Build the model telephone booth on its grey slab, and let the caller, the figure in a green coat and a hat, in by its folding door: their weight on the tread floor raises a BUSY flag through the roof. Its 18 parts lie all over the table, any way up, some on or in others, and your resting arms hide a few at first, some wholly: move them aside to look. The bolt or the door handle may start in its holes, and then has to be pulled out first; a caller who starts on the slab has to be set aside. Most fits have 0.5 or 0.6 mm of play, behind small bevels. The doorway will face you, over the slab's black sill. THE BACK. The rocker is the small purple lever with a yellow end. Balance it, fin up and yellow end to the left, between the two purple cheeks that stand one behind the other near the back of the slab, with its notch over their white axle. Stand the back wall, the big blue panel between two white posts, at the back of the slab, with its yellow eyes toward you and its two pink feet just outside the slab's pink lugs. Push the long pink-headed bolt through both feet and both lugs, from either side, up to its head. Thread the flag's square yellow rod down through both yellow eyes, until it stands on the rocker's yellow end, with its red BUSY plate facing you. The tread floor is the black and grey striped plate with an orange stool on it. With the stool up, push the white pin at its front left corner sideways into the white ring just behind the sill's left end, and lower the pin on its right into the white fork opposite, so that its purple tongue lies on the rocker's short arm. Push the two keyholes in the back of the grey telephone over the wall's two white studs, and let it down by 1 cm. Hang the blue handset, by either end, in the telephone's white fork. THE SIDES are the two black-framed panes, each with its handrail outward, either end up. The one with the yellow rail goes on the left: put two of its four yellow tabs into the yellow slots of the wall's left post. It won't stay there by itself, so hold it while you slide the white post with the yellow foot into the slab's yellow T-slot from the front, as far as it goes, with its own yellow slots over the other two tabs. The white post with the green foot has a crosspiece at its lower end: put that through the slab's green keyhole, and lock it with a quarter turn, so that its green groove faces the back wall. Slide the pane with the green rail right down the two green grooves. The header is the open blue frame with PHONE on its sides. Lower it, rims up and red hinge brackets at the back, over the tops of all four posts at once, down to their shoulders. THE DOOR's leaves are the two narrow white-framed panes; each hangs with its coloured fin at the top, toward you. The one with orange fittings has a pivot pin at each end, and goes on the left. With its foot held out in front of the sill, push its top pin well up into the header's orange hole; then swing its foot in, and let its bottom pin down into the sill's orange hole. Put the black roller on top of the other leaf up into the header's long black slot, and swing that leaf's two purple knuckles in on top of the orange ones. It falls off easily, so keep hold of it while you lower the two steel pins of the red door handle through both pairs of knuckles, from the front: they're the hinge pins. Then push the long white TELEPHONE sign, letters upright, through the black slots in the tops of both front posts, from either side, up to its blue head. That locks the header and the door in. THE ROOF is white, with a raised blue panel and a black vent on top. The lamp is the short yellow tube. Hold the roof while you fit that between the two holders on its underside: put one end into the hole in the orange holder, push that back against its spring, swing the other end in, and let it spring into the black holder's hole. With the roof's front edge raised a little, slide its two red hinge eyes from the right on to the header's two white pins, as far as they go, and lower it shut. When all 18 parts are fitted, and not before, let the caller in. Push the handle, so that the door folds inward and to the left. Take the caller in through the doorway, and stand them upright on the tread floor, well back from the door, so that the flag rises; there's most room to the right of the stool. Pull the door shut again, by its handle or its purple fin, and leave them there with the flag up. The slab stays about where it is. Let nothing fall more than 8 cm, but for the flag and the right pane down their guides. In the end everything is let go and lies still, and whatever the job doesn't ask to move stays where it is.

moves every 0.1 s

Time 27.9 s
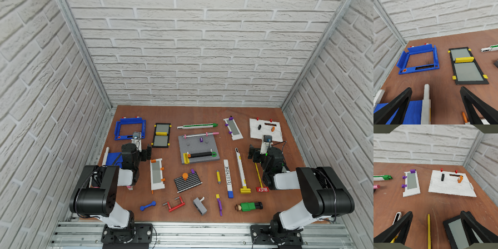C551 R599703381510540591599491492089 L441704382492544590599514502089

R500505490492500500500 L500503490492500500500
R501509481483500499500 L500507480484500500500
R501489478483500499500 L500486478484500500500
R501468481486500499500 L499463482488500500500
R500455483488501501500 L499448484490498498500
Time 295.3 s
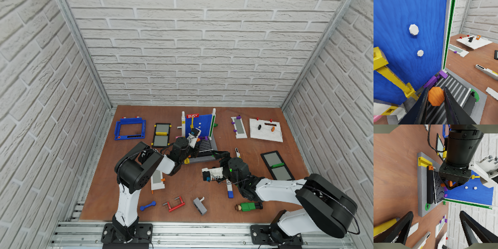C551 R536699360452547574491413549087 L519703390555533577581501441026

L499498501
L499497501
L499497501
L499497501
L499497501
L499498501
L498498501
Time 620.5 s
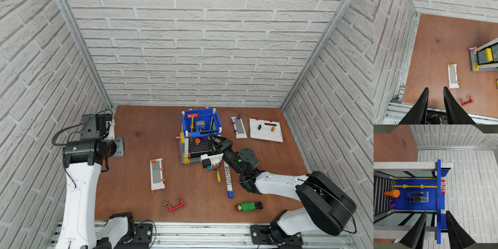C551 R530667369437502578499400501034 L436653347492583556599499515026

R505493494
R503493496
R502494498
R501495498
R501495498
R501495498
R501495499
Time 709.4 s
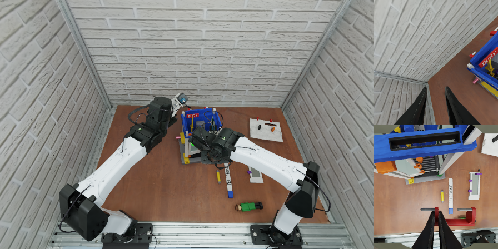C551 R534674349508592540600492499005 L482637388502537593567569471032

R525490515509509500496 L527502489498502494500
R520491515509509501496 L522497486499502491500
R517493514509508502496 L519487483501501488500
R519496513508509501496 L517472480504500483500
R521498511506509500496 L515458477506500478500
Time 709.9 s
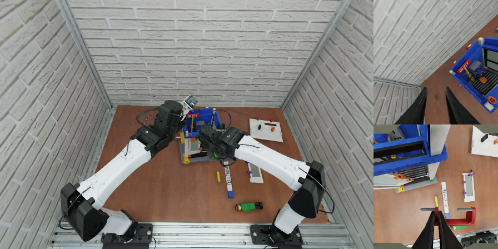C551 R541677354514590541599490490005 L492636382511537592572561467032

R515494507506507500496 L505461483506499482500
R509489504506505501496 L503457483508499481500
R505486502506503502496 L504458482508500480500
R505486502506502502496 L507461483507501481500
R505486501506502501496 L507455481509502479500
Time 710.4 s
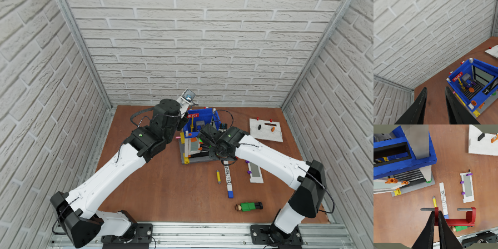C551 R543678355515590542599489487005 L495623377518528594583547470032

R505487501506502501496 L507450478511502478500
R504489501505502501496 L507456480511502481500
R503493500503502500496 L506455479511502480500
R501498500 L504455479511501480500
L505454474512503480500
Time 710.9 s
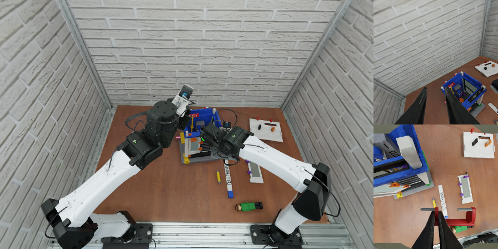C551 R544674356515588546598491484005 L499612370527515595589533470032

L506452470513505480500
L508454466513508482500
L511460464513510485500
L510473472510509489500
L513484470509510496500
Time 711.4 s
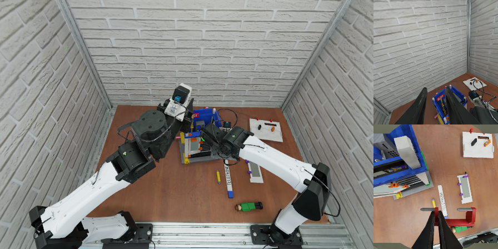C551 R545674356516588546598491484005 L503597357538495592590522463032

L515490467508512502500
L513494472507510504500
L497499472504504504500
R498501500 L485507470501499505500
R498501501 L485510474499498505500
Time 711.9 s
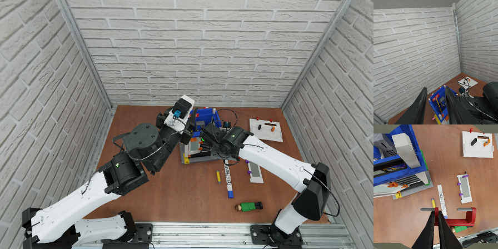C551 R545675356516588545598490484005 L505595345548491587586526456032

L493522479496499510500
L504535485492502516500
L511538489492503517500
L511529481497507519500
L509515472502512519500
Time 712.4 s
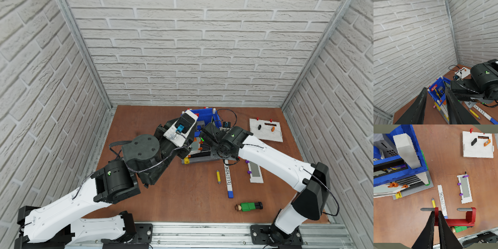C551 R544675356516588545598490484005 L506602338553503585579536450032

L499500467509512520500
L487487466514511521500
L480478464518510519500
L479476462520511517500
L485486475515507513500
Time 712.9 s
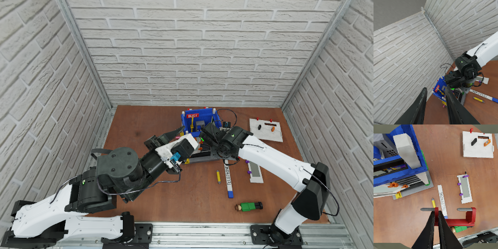C551 R544675356516588545598490484005 L503596323566502575559560446032

L490487477513508508500
L493483474512510503500
L496483473510511501500
L500476472508512495500
L503468473506513491500
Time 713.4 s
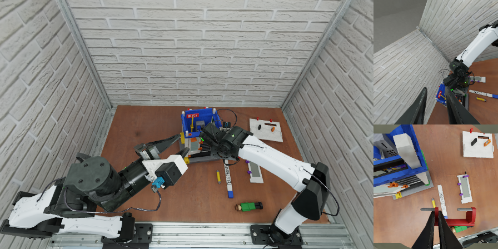C551 R544675356516588545598490484005 L502590312577495563549568446032

L506468475505512489500
L509478474507514496500
L515491472510516504500
L513498469514519509500
L509501466516521512500
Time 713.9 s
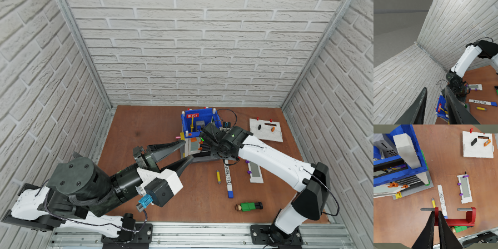C551 R544675356516588545598490484005 L504584303587489548540573445032

L502501464517522512500
L495498461518524510500
L502502462514523509500
L511508463510522509500
L513510473506516507500
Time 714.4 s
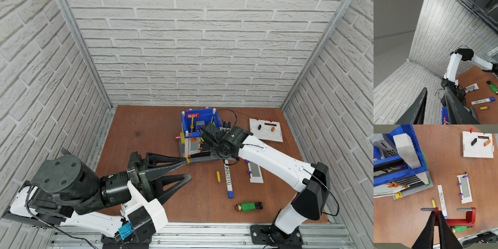C551 R544675356516588545598490484005 L505583292597492524519585450032

L519515481503510507500
L521518488500506507500
L521518491498504506500
L520518493498503505500
L518516495497502504500
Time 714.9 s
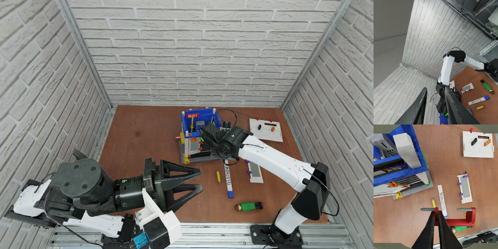C551 R544675356516588545598490484005 L511587289598499519510586451032

L515514495497501503500
L513510496497501502500
L512509496497501502500
L512509497496501501500
L512509497496501501500
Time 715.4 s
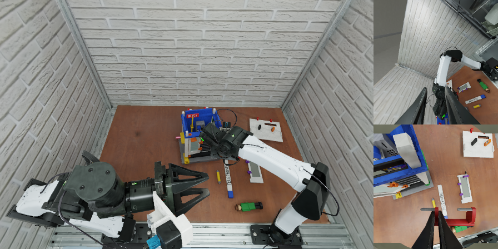C551 R544675356516588545598491484005 L514591288598503518507586449032

L509507497497501501500
L507504497
L505503497
L504502497
L503501497
L503502497
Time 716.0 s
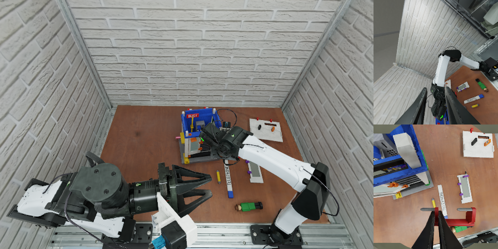C551 R544675356516588545598491484005 L516592288598504518506585448032

L503502498
L503501498
hold
hold
hold
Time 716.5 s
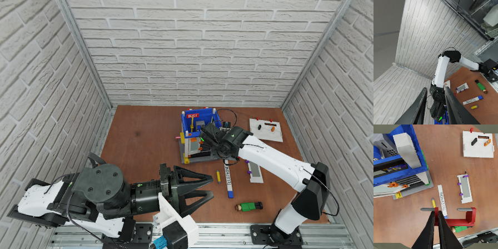C551 R544675356516588545598491484005 L516592288598504517506585447032

hold
hold
hold
L511512499499500503500
L522522498498500506500
L531531497497500509500
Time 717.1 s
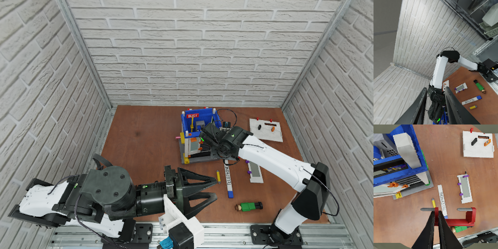C551 R544675356516588545598491484005 L520595287598507517503584446032

L526526498497500508500
L523526499496500508500
L522527500496500507500
L522528501495499507500
L519523501496499506500
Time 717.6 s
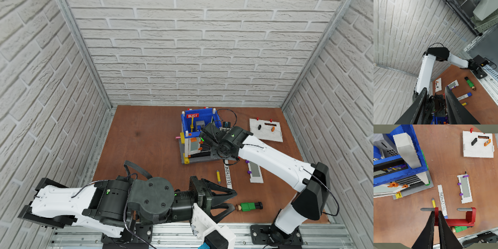C551 R544675356516588545598491484005 L532609286597521516492582443032

L520526502496499507500
L519528503496499507500
L521533504495498508500
L517527503496498506500
L517529503495498507500
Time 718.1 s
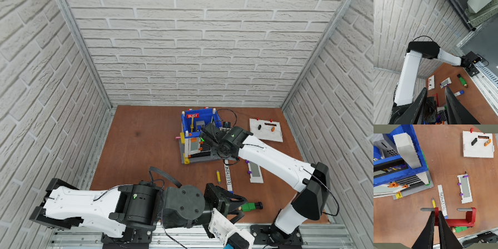C551 R544675356516588545598491484005 L540621286593533515483577439032

L516529505495498507500
L519534506494498508500
L515529505495498507500
L514532505495498507500
L513532506494497507500
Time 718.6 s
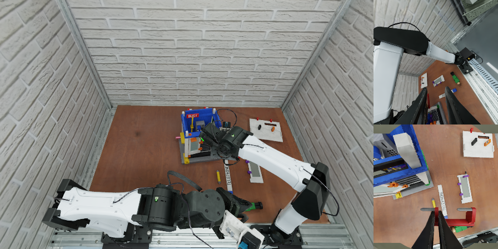C551 R544675356516588545598491484005 L546634287589543515477571434032

L515538508493496508500
L512530507494496506500
L511532509494495506500
L510531511493493506500
L512533514493492506500
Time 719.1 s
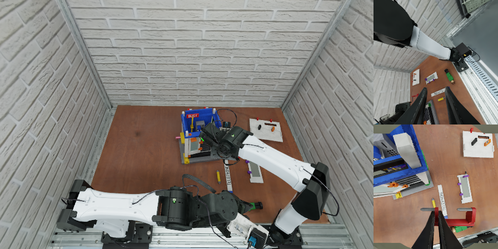C551 R544675356516588545598491484005 L551647289583553516474564427032

L512536520495488505500
L511535526496484504500
L507514528500483497500
L505494529504483491500
L501475527506484485500
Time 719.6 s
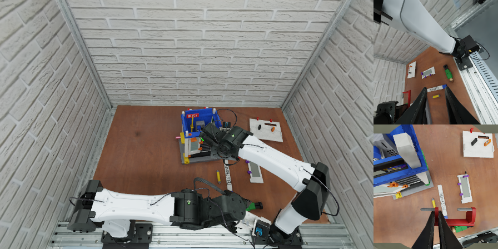C551 R544675356516588545598491484005 L554658295579556525482560422032

L499463525506485482500
L497453521505486478500
L496445519505486475500
L503463503503491477500
L510483489502496480500
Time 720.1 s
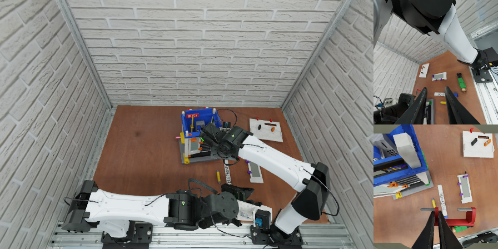C551 R544675356516588545598491484005 L556647300586534539508565424032

L513508481504501490500
L513521481506503497500
L514525487508503501500
L508530498516499503500
L502531507522495504500
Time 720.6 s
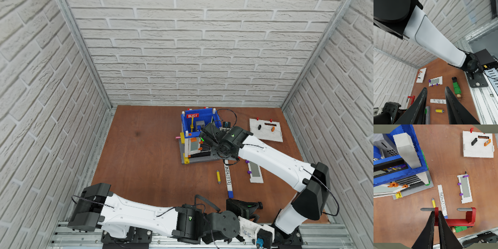C551 R544675356516588545598491484005 L560658293588530536505570429032

L492528520525490505500
L486522529526487506500
L487509526520488503500
L488513522516490505500
L489522517512492507500
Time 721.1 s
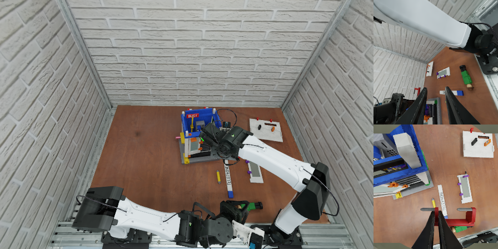C551 R544675356516588545598491484005 L556669298582527550504585447032

L486535517511493511500
L489530513508495509500
L491530516507492507500
L493529519506490505500
L493533522505488505500
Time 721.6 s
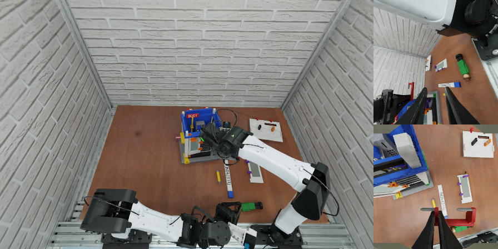C551 R544675356516588545598491484005 L553682302576532556498589454032

L493531533506482501500
L496522542506477495500
L497509535505480493500
L492504537506479494500
L489499539508477494500
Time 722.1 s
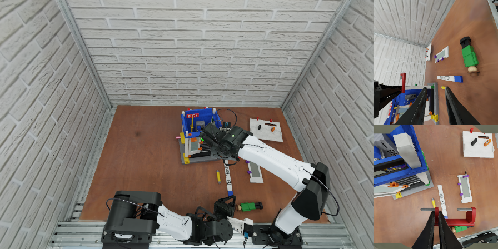C551 R544675356516588545598491484005 L551693312564528572506591459032

L486500540511478502500
L484502538514480509500
L489500527515488514500
L496502519515493517500
L499507515513496519500
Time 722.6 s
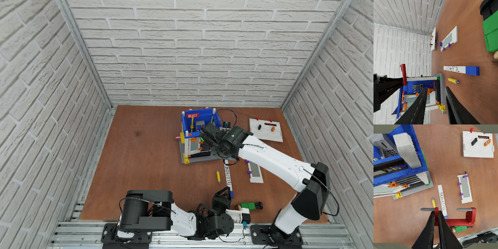C551 R544675356516588545598491484005 L548697322549524584500596473032

L501510514512497520500
L500508518511496519500
L500506522511495519500
L499496528512493517500
L499488531513491516500
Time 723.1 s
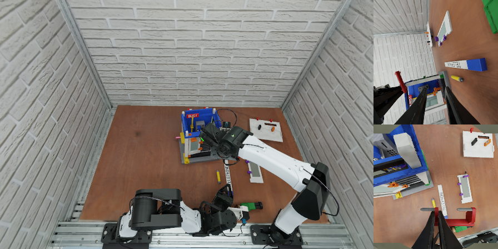C551 R544675356516588545598491484005 L548700328542524587480597484032

L497475533515489511500
L495467534517487507500
L495474525513490505500
L493474523511487499500
L492472522509485494500
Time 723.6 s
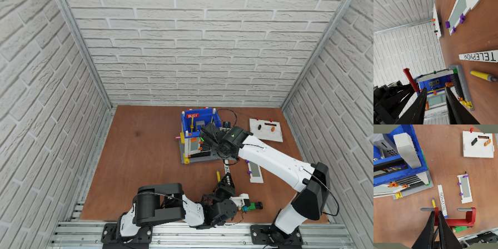C551 R544675356516588545598491484005 L548691337532512594477597496032

L494472523509485490500
L494473522508485489500
L497475515507488488500
L499476509506490487500
L501476503505492485500
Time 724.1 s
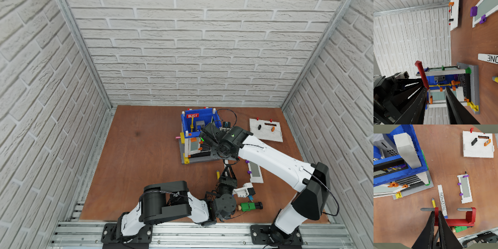C551 R544675356516588545598491484005 L548682342522499598493600502032

L501476499505493484500
L503480493504496486500
L505484490503497487500
L511491493502500492500
L514496499502502496500
